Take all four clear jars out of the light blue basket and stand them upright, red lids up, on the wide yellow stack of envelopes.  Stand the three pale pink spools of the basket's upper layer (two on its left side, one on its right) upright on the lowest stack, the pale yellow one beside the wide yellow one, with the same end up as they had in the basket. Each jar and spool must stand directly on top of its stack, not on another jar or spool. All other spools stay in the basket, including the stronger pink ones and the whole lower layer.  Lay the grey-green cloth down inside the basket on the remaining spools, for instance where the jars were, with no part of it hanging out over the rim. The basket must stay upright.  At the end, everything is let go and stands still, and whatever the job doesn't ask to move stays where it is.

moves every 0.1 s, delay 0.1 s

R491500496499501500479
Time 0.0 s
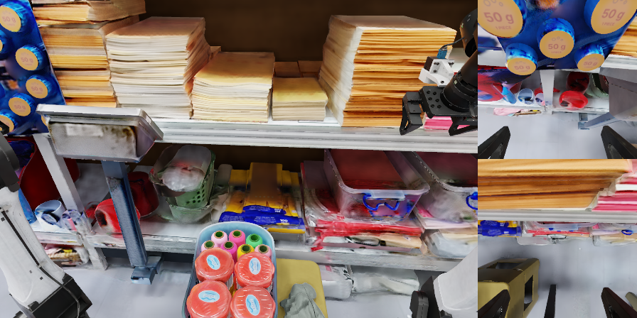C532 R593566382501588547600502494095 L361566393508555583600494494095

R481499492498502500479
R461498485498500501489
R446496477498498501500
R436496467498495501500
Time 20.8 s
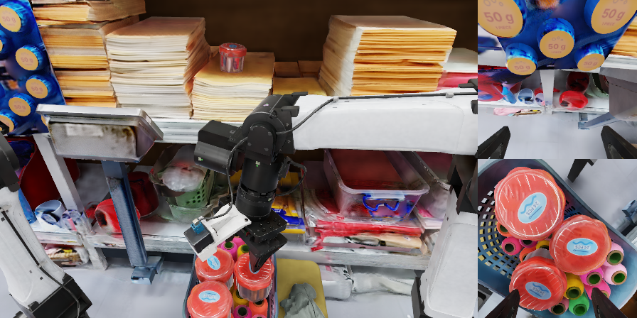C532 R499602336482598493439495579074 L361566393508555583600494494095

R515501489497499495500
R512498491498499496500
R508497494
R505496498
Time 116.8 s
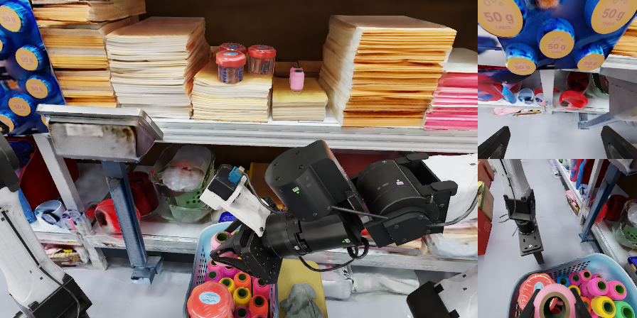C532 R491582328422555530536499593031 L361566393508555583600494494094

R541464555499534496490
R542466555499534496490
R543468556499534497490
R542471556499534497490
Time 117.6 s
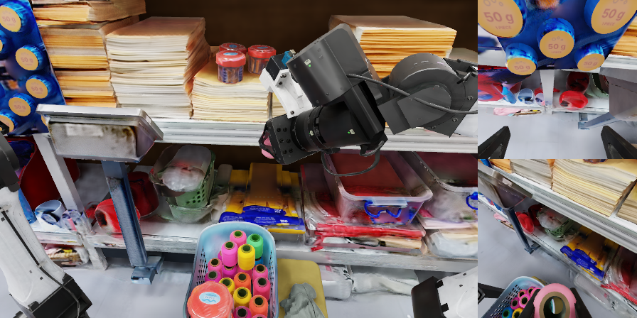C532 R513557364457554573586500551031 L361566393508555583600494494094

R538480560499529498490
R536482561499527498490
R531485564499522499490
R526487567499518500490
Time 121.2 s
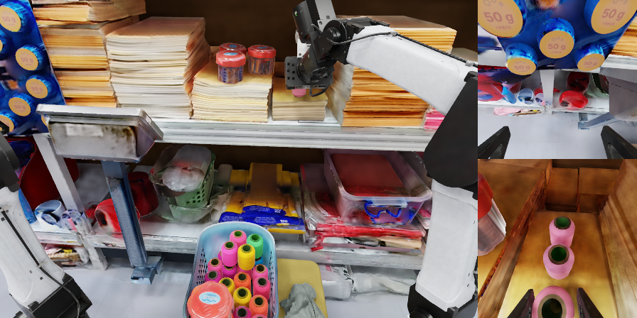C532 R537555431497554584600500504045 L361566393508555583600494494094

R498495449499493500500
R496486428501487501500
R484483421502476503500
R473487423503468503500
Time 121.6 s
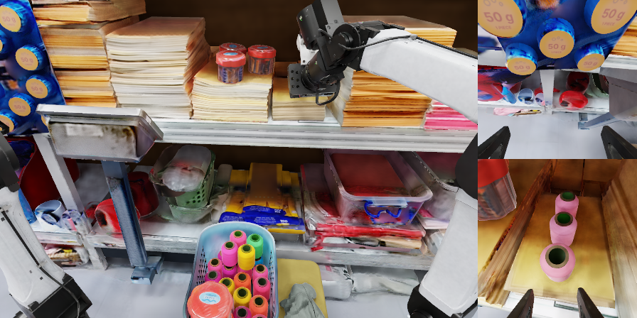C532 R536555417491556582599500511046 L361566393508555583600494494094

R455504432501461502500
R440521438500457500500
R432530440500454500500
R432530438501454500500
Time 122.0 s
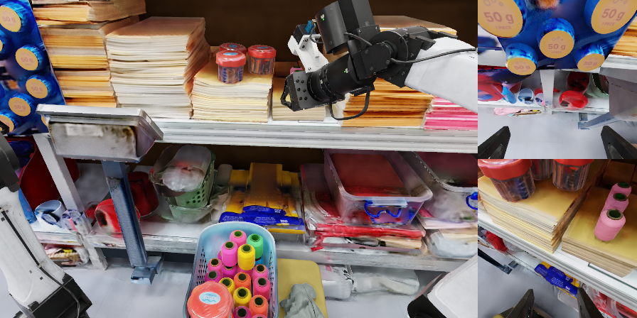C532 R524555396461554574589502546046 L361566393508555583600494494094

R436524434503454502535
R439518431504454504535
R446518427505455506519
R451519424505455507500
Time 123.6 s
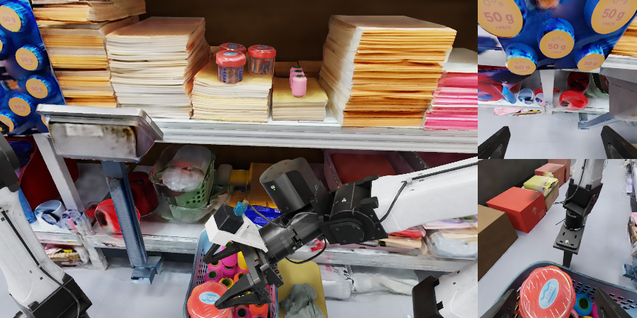C532 R487601321416546472469501595081 L361566393508555583600494494094

R503504492499497501500
R504504492499497500500
R505506492499497499500
R505506492499497499500
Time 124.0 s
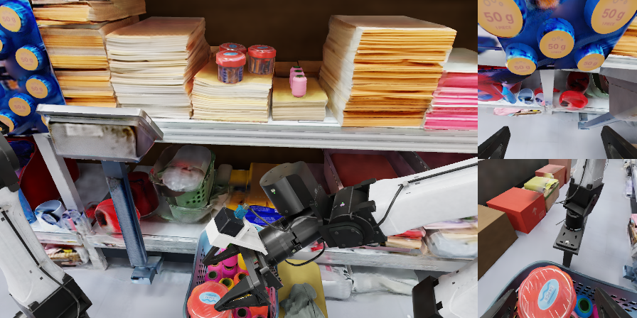C532 R487601321415545472469500595081 L361566393508555583600494494094

R505505492499497499500
R504503494
R502500496
R502500498
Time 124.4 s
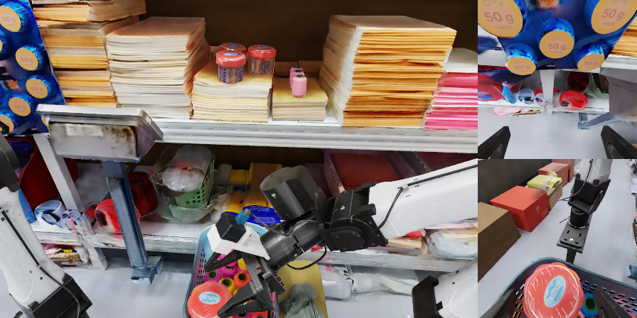C532 R488603320416546470466501594081 L361566393508555583600494494094

R501499499
hold
hold
hold
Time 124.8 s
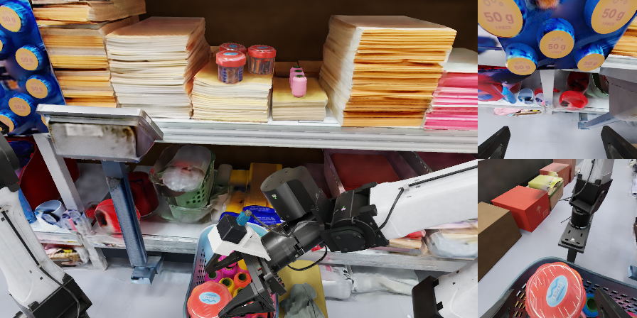C532 R488603319416545469466501594081 L361566393508555583600494494094

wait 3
R497502501500501501500
R493504501500501502500
R492508501
R491513501
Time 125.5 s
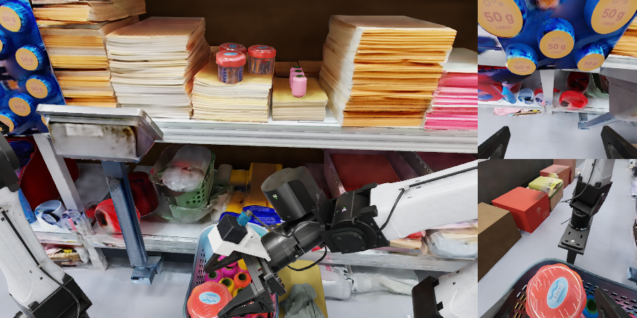C532 R487602319416544469465500594081 L361566393508555583600494494094

R492516501
R492516501
R494513502500502499500
R495511502
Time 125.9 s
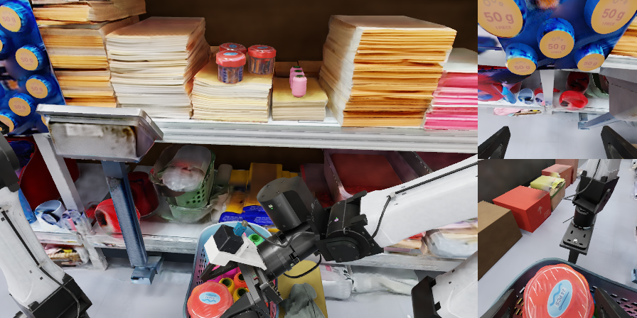C532 R486606318416544467464500593081 L361566393508555583600494494094

R496508503500503499500
R497507504500503499500
R497507505499503498500
R498507505499503498500
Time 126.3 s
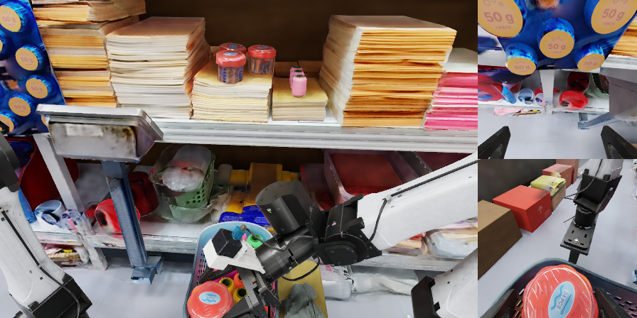C532 R485607317416544467464500593081 L361566393508555583600494494094

R498507505499503498500
R498506505500503498500
R498505504500503499500
R499503503
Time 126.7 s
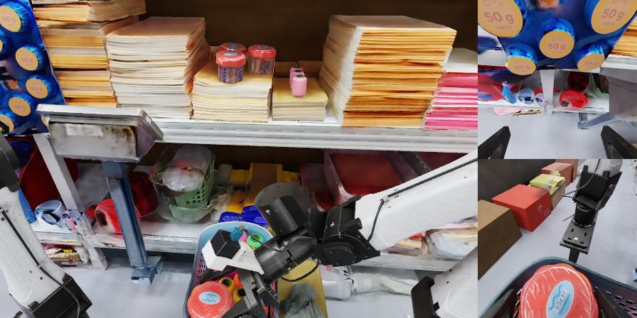C532 R485608318417545468465501594081 L361566393508555583600494494094

R499501502
hold
hold
hold
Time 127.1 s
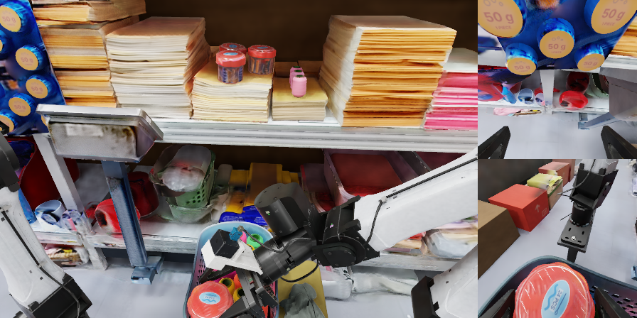C532 R485609318416545470466501594081 L361566393508555583600494494094

hold
R501501499499499499475
R502503499499499498475
R505500498499499497486
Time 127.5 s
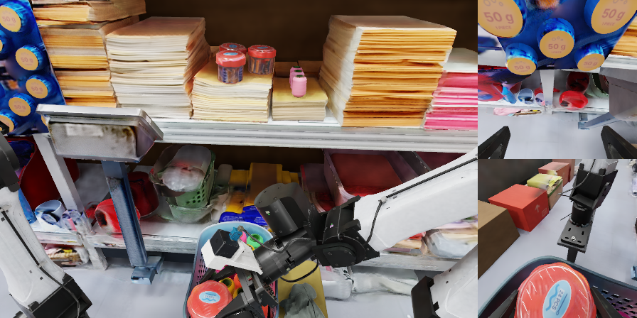C532 R485609318416545470466501594069 L361566393508555583600494494094

R509497497498499495489
R513488496498499494489
R517478496497499494489
R516467497498499495490
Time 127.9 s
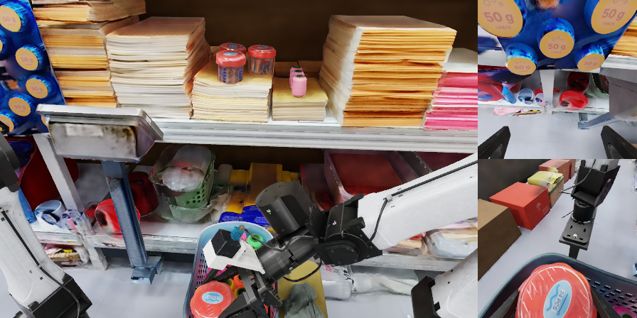C532 R488608317418549469466504594068 L361566393508555583600494494094

R512458499
R509445505499503499490
R508439510500507499490
R513435526500517500490
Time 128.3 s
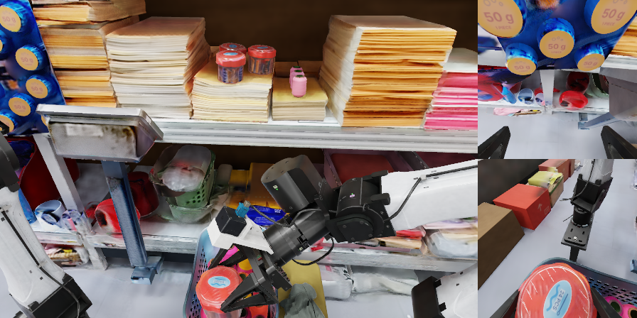C532 R489596318418549470468505595068 L361566393508555583600494494094

R518437542501527500490
R526443553501534501490
R530446557501537501490
R533447559502537503490
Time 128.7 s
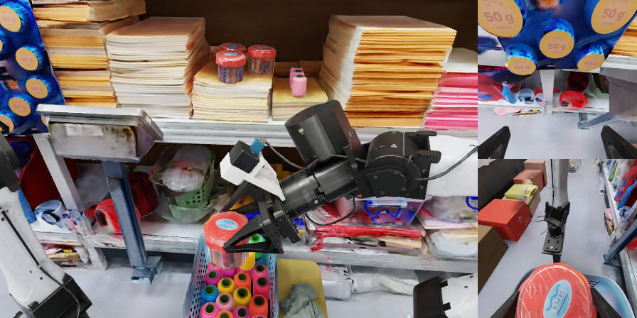C532 R495575333412547497498502600068 L361566393508555583600494494094

R534445560503536504490
R536443560504535506490
R537442559504535507490
R538441559505534509490
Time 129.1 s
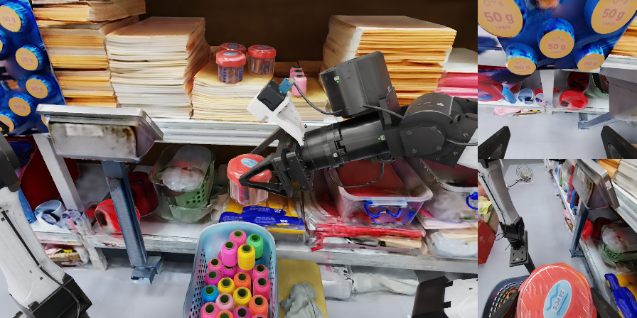C532 R503561350414543527530500595068 L361566393508555583600494494094

R538441559506533509490
R536443562506532509490
R534445564506530509490
R528451566506527508490
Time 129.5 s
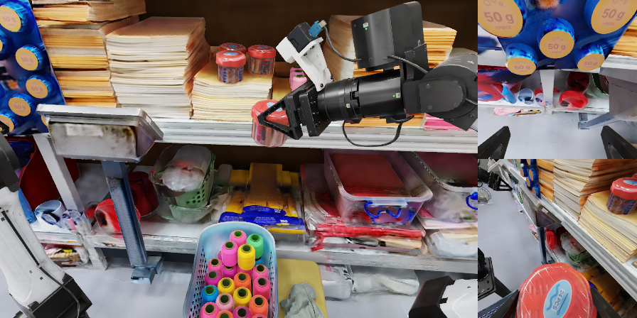C532 R514544372427534559563499578068 L361566393508555583600494494094

R524453566506524508490
R513461562506518507490
R507467557507513507490
R501475547507508505490
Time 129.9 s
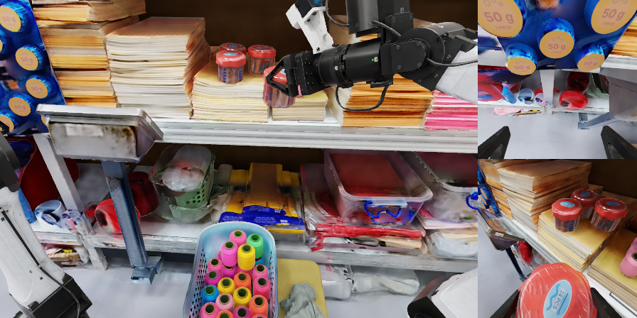C532 R519538391440532573577501563068 L361566393508555583600494494094

R498478540506505504490
R495479535505503503490
R494480534505501503490
R494483533503501501490
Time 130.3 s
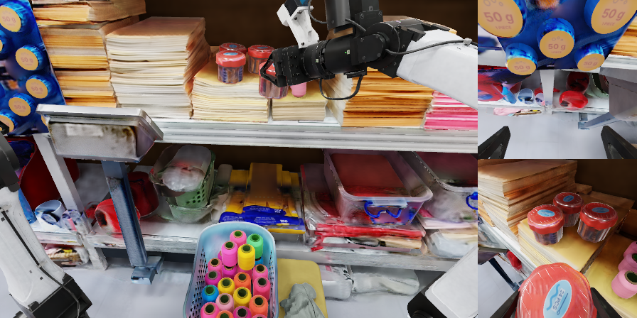C532 R517539406445534576581501559068 L361566393508555583600494494094

R493488532500500499490
R492490531497499497490
R493495529494499495490
R494496527494499495490
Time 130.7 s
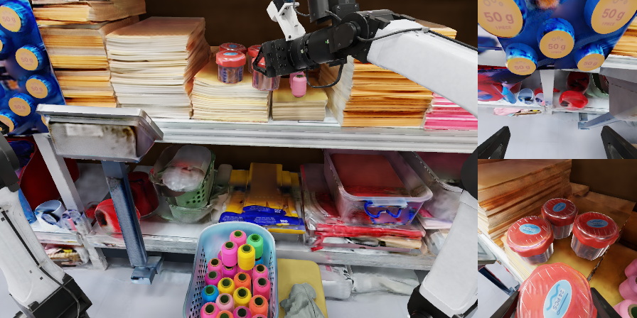C532 R514539418447537576582502557068 L361566393508555583600494494094

R495497525494499495490
R498497516497498496490
R500496509500498498490
R502496501
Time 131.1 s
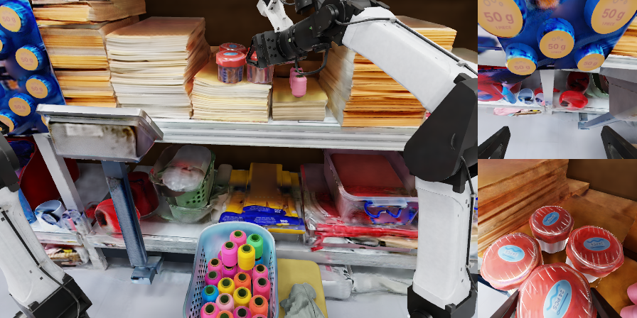C532 R511538427448543574582502557068 L361566393508555583600494494094

R503496499
R503495499
R503495499
R503495499
R503495499
R502495499
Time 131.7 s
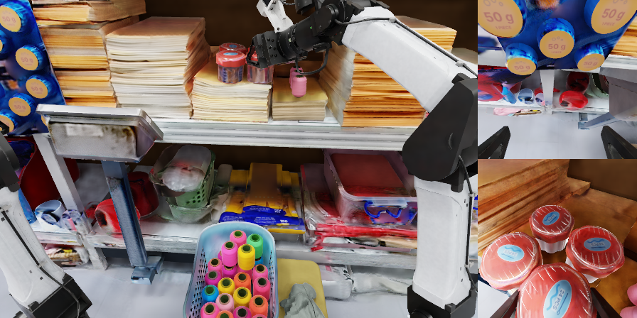C532 R511538427448543573582502557068 L361566393508555583600494494094

R501496500
R500496500
R499497501
R499498501
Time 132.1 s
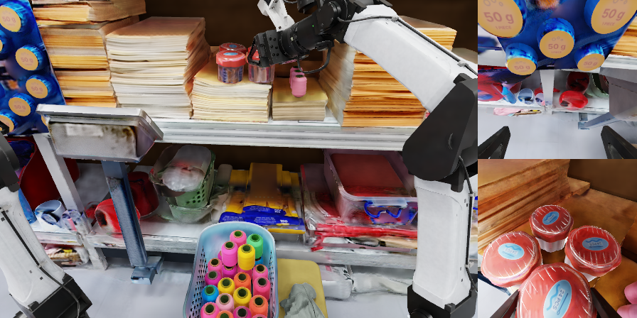C532 R512538427447543573581501558068 L361566393508555583600494494094

R500498501
hold
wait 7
R499498500501500501514
R499498500501500500512
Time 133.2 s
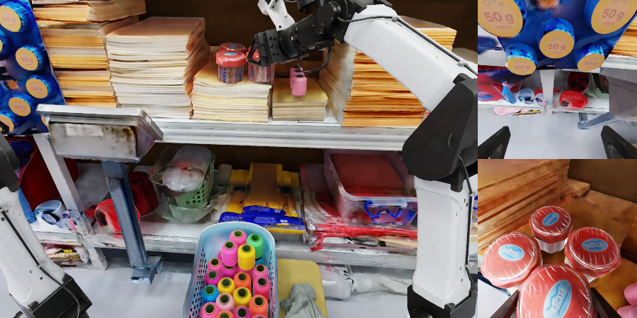C532 R511537427447543573581501558069 L361566393508555583600494494094

R506499491500501500508
R512503481
R523507459493503499500
R533502440490504499500
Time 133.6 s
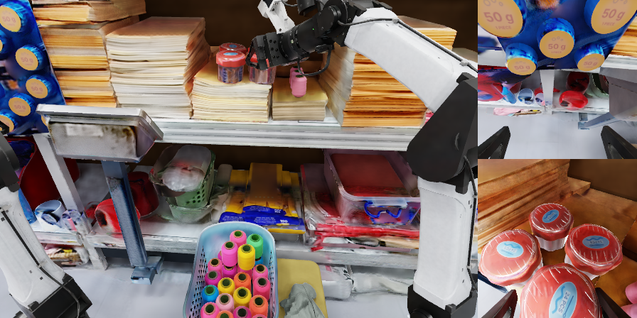C532 R512540426448544573581501558079 L361566393508555583600494494094

R529500425485506501500
R522507416478507502500
R509528415471507502500
R499549415464506502500
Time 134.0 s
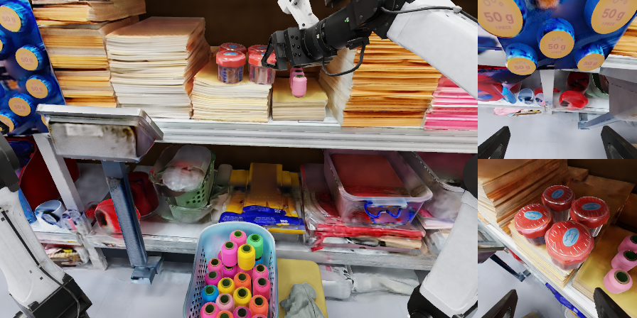C532 R519536405448548570583510555079 L361566393508555583600494494094

R500564418460507500500
R504566420460509498500
R511563420462510497508
R516559419463511495508
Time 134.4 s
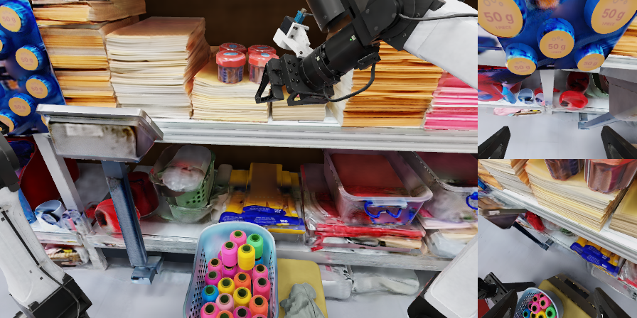C532 R515551381446568550583530547080 L361566393508555583600494494094

R523558420465512493505
R527557421466513491500
R533560423467514489500
R537559426468515487500
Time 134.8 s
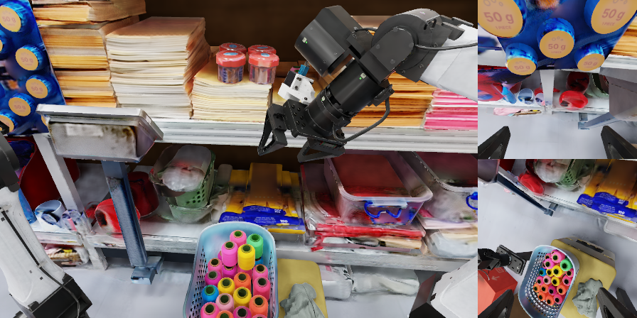C532 R518567357452583529587540530086 L361566393508555583600494494094

R540559432472514486500
R541559436475513485500
R536557449481509486500
R531554462486507488500
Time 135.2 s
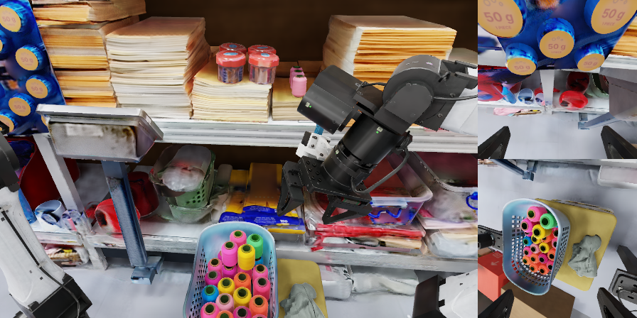C532 R526585337463592510593536511086 L361566393508555583600494494094

R525545476491504490500
R520536485495502492500
R514521491497501494500
R511511493498500496500
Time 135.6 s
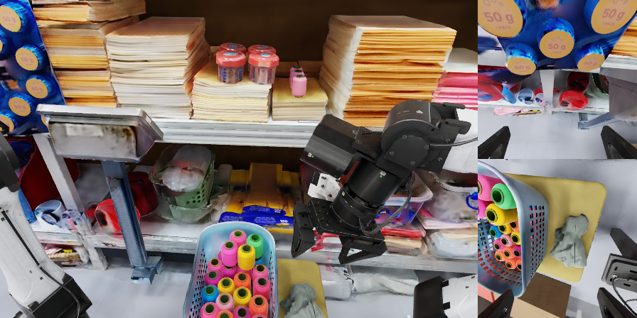C532 R531598331470595503595530505086 L361566393508555583600494494094

R510506494499500496500
R512506493498500495500
R513507492498500495500
R514507492498500495500
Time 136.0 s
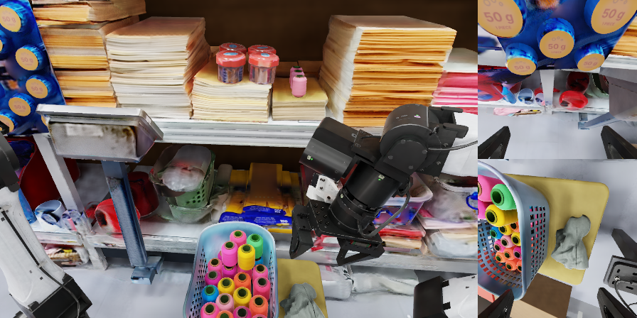C532 R530599331469595503595531505086 L361566393508555583600494494094

R513506493498500495500
R511504495498500495500
R507503497499500496500
R504502498
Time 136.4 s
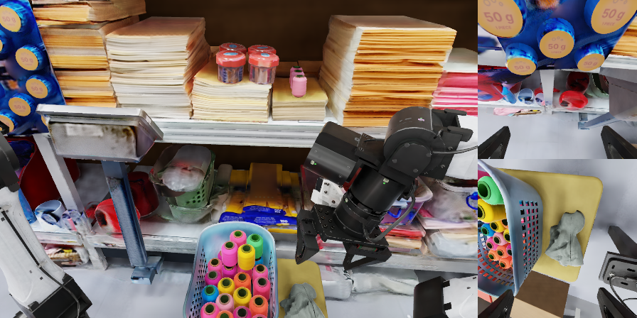C532 R533600329472596502596528505086 L361566393508555583600494494094

R502502500
R501501501
R500501502
R500501502
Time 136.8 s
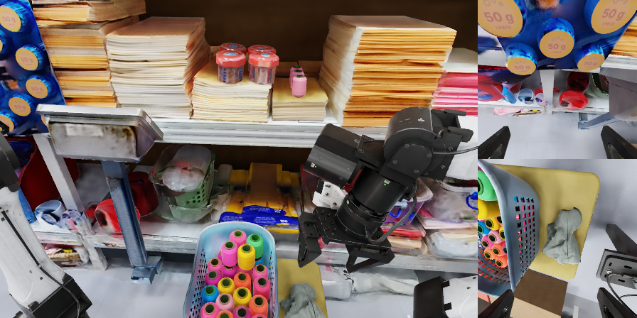C532 R534600328473596501596527505086 L361566393508555583600494494094

hold
hold
hold
hold
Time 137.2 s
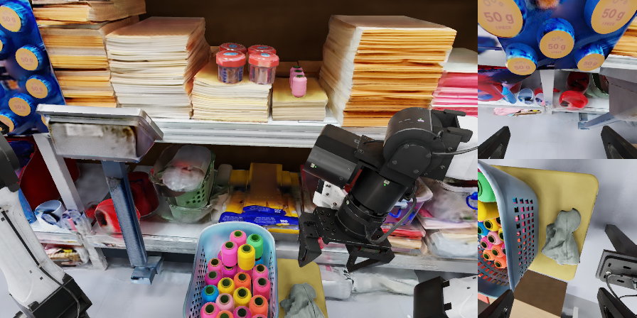C532 R534600329474597501596526505086 L361566393508555583600494494094

R491513504501500503500
R484526508503500506500
R481537508503500507500
R479537508503500508500
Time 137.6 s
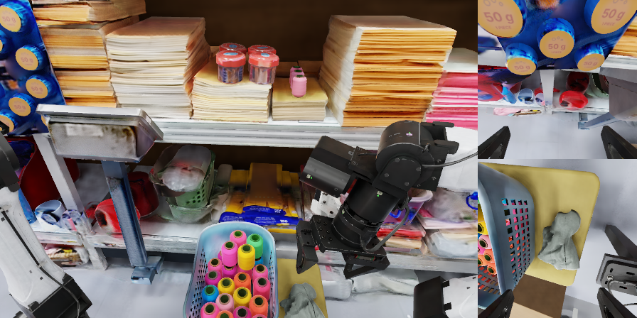C532 R534607329475597501597525504086 L361566393508555583600494494094

R477535508504500508500
R475535507503500507500
R479534506503500506500
R483533505502500505500
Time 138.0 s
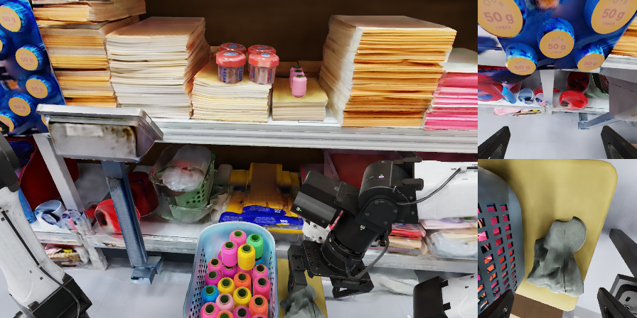C532 R531622329474597501597526505086 L361566393508555583600494494094

R490525503501500503500
R495518501501500502500
R494508501
R495502501
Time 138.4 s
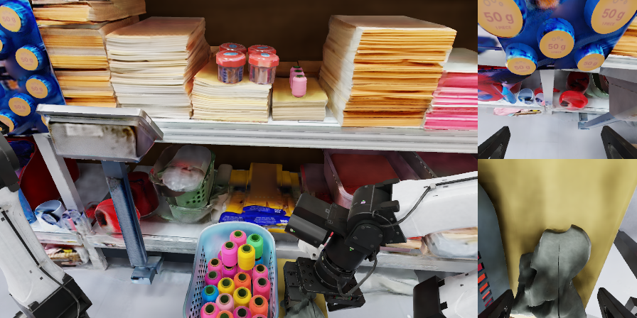C532 R530631329475597501597525504086 L361566393508555583600494494094

R495499502
R496499502
R497499501
R497499501
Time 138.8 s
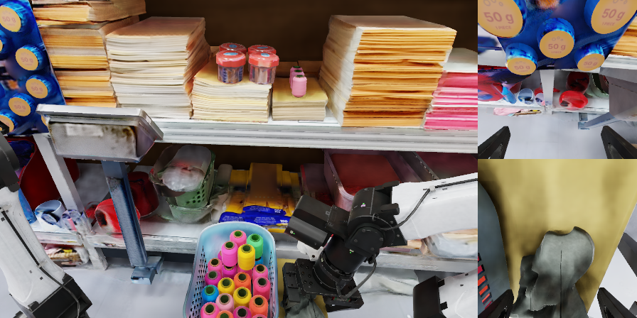C532 R530632329474597501596526505086 L361566393508555583600494494094

R498499501
hold
hold
hold
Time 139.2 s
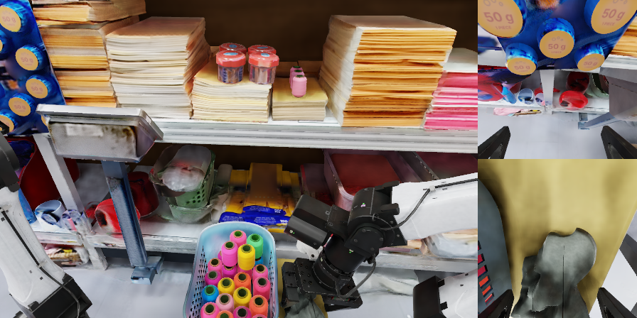C532 R529631330473596502596527505086 L361566393508555583600494494094

hold
hold
R501501500500500500473
R501502500500500500473
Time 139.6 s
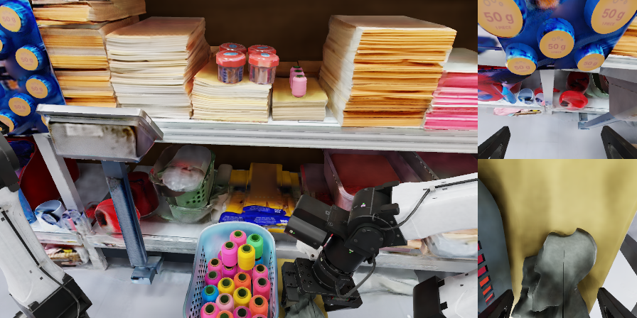C532 R529631330473596502596527505081 L361566393508555583600494494094

R503503500500500500460
R506505499499500499468
R510509497498500497460
R514513495497500494466
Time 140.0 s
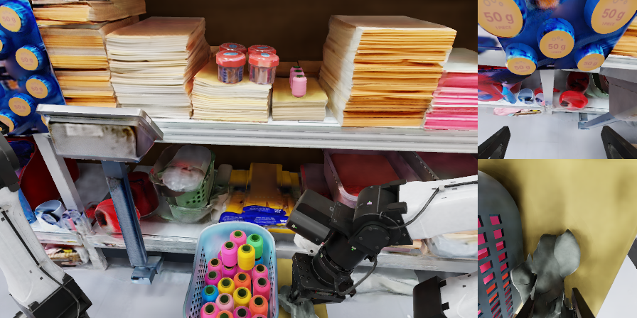C532 R526629331467594505594533506028 L361566393508555583600494494094

R517514492496499493472
R519514491495499491472
R525507489494499489472
R530499487493499487490
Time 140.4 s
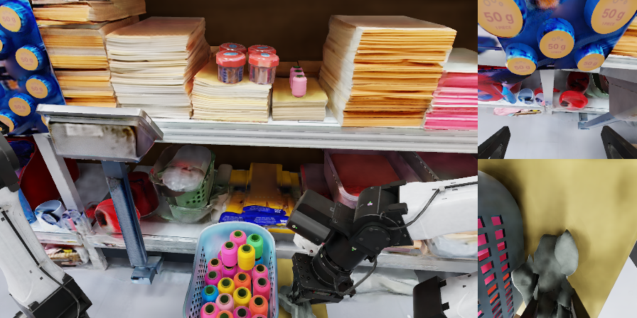C532 R526629331467594505594533506028 L361566393508555583600494494094

R532480486493499487490
R535464485493499486490
R526445489495499491490
R517433494497499495490
